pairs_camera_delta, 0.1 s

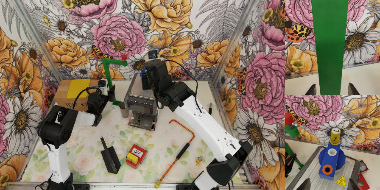R 36 -90 695, -15 -42 90, 99 -13 10, 49. L -193 -52 965, 27 -74 62, 96 21 -18, 43. Camera 883, -1 -64 -77

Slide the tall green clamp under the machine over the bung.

R: rotation rx=-0.1 ry=+0.0 rz=+0.0 grip=+1 | L: position x=-1 y=+43 z=+42 rotation rx=-4.9 ry=-1.1 rz=+1.1 grip=+1
